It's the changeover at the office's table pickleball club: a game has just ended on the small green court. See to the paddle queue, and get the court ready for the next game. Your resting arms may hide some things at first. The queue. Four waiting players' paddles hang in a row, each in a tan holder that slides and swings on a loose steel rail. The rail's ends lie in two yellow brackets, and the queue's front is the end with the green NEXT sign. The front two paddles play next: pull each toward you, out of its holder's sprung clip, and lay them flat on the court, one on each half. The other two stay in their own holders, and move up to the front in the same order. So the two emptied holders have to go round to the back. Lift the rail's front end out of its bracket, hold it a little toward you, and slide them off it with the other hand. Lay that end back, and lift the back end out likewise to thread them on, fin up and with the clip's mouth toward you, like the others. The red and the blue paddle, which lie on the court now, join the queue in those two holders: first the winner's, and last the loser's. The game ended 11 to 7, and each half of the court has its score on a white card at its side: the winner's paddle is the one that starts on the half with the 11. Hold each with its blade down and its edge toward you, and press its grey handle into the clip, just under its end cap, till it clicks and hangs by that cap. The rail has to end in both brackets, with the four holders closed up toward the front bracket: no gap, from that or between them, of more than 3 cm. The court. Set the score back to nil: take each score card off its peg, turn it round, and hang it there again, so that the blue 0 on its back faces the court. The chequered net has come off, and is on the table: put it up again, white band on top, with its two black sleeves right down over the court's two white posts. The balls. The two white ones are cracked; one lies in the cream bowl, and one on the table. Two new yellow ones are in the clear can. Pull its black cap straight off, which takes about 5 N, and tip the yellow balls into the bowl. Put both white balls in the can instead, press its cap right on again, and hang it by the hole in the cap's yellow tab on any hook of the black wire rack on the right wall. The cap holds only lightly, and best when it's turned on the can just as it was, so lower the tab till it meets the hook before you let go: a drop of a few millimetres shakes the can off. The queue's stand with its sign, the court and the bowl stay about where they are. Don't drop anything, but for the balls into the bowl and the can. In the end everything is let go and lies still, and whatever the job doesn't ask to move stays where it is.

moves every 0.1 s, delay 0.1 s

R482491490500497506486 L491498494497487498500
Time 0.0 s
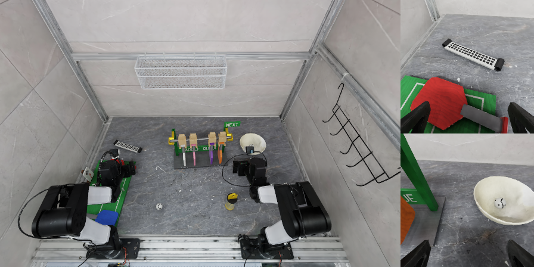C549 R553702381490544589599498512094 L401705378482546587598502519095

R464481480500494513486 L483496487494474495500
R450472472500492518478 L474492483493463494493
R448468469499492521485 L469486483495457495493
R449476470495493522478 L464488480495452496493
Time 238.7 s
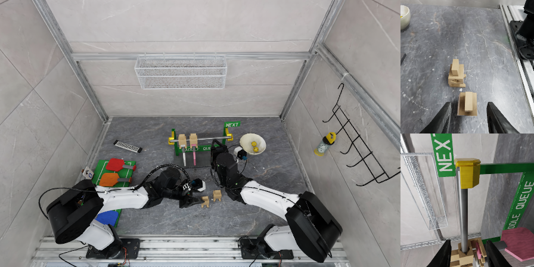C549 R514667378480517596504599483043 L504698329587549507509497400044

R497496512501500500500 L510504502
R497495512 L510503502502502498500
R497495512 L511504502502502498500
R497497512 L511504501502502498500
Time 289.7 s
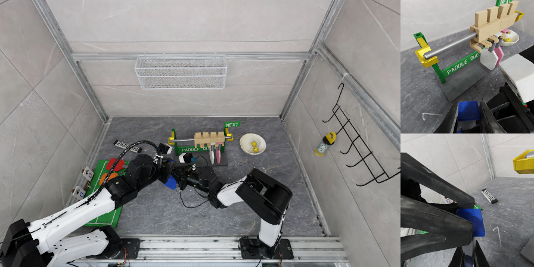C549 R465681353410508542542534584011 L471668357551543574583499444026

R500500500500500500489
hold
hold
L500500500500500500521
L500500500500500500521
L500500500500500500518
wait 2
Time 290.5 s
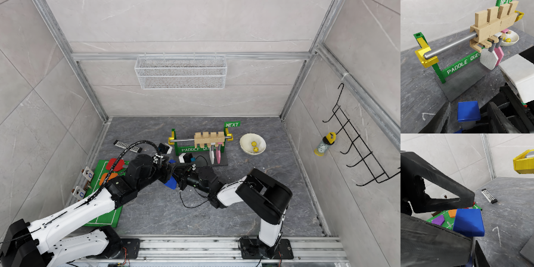C549 R465681353410508543543534584012 L471668357551543574583499444046

hold
L493489489500502501500
L486477477499505502500
R516502503503512498490 L500464490497517505500
R533504507506523495490 L518457509495529509500
R548506509508533492490 L536462525494539512493
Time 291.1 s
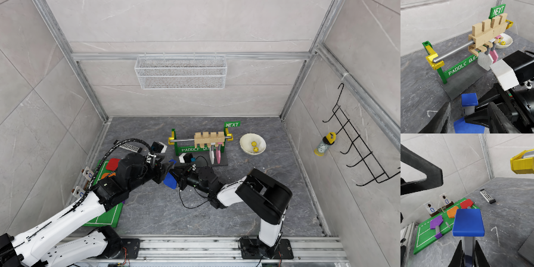C549 R466681354411508544544534583012 L468660353553542573581498442046

R556498513510538491490 L547478524491546514493
R559492517511542491490 L550494518491548513493
R563494519511543490490 L549490515493547508500
R566501518509544488490 L549501517495542505500
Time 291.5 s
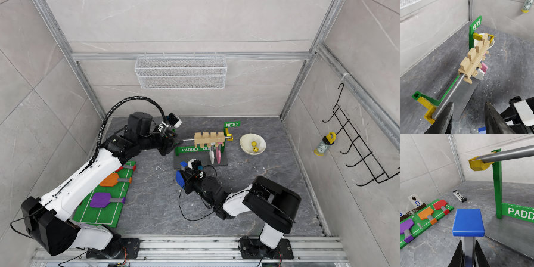C549 R480685355432513573573521565012 L482645371571552548554503416037

R568504517507545487490 L549514520494537504500
R569502514506545487490 L548528522494532503500
R570501512505545486490 L548532526494528502500
R554502508503533489490 L532526511494520501500
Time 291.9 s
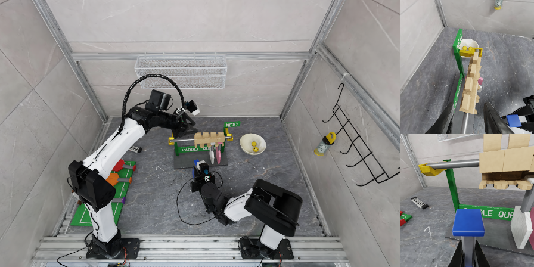C549 R493686359463513592593508536012 L496645382580554525527504404037

R537503503501521492490 L517518495494513501500
R521503509500511495490 L504509482494509501500
R513503516499506496490 L503500484496507500500
R507503523499504496490 L503499488497505499500
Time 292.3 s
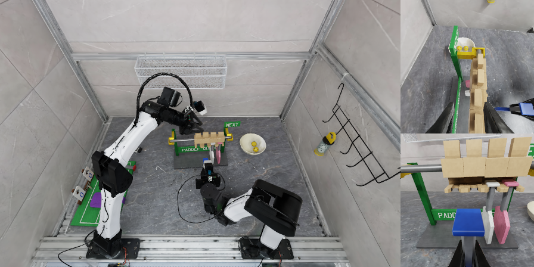C549 R505685362488511599599500512012 L503652388582556513515501401037

R504504528499502497490 L504501489497505499500
R500505527499500497490 L503505491497504500500
R499505527498499497490 L503505494497503500500
R498503518 L503504496
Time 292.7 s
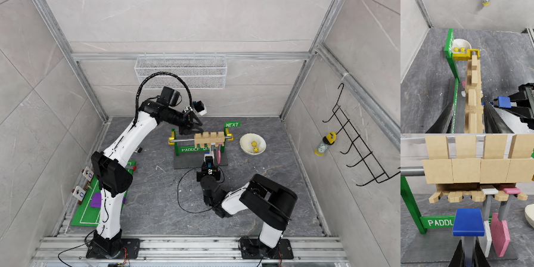C549 R506686370493511599600499508012 L503650386583555510512500401037

R498502509 L503503499
R499505502498498498490 L503503500
R501507501498499497490 L502503502
R502506501498499498490 L501503502
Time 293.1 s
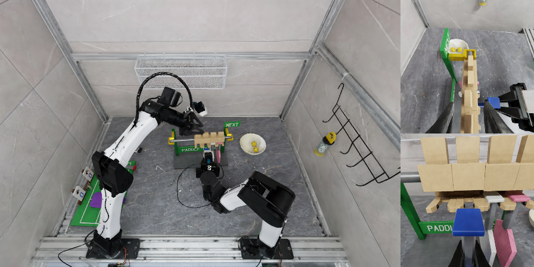C549 R505685374492511599600499508012 L503651385583555507510499401037

R502506501 L500502502
R503505501
R503504500
R502503500
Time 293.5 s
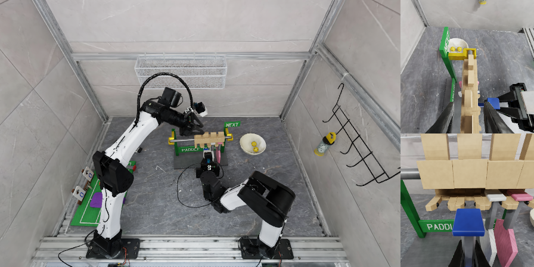C549 R505685374491512599600498509012 L504652385583556507510498401037

R501502499
R501501499
R502501499
hold
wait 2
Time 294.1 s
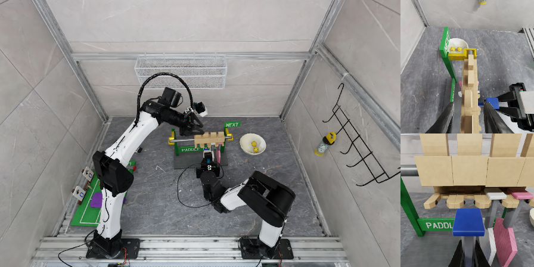C549 R505686374491513599600497509012 L504652385583556507510498401037

hold
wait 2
R500497503 L502502500
R500495505 L503504500
R499494505 L504506499
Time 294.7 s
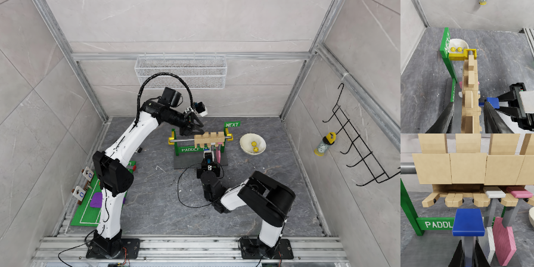C549 R506687374491513599600497509012 L504651385583555508510499400037

R498494507 L505508498
R496493509 L505508496
R495491509 L505507497500500501500
R494491507 L504507497
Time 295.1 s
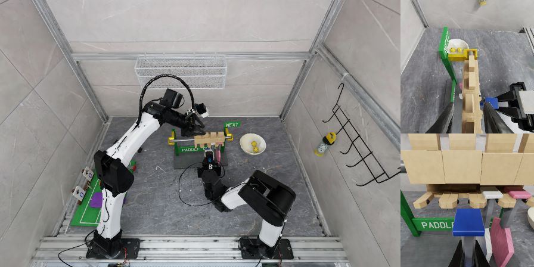C549 R507687376492514599600497508012 L505654385583555507509499400037

R494494505 L504505498
R495495504 L503507498
R495495504 L503507498
R496496503 L502506498
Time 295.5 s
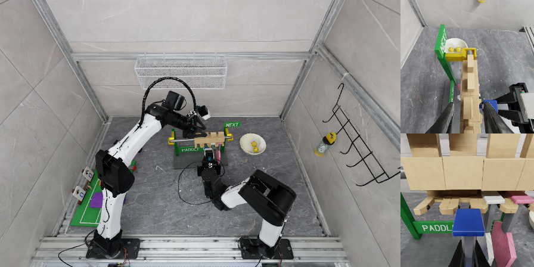C549 R506686377491513599600498509012 L507656385583555506508498400037

R497498501 L502504499
L502505498
L502504499
L502504498
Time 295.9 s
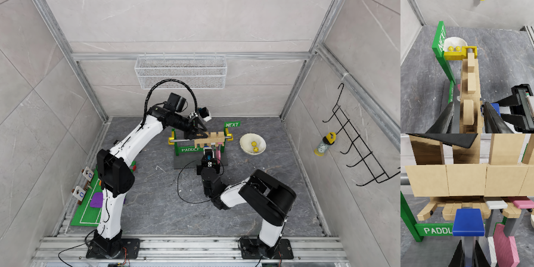C549 R506685377491512599600498509012 L508659385583555506508498400037

L501500498
L500498498
L499498498
L498498497
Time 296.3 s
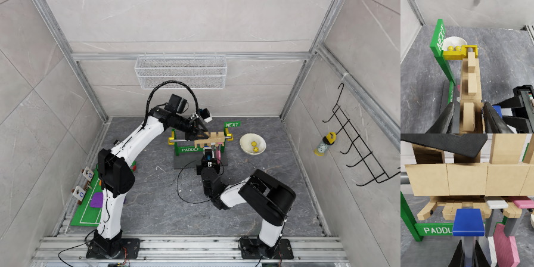C549 R506685377491513599600498509012 L509660385583555506508498400037

L498497497
L499493497
L499491498
L499492499
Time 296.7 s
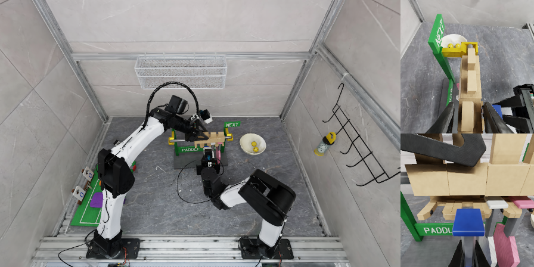C549 R506685377491513599600498509012 L508661385582556507509498400037

L499497500
hold
L500502501
L500502501
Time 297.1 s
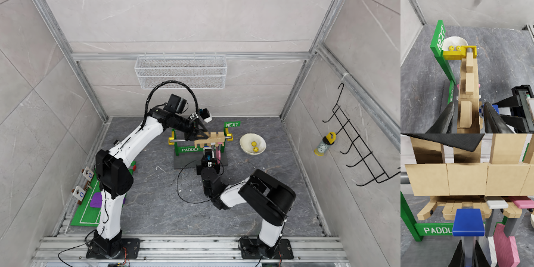C549 R506685377491513599600498509012 L508659384583556508510499400037

L500502501
L500502501
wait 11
L500501500499501500464
L500501500499501500464
L500502500499501500485
L501504499499501500491
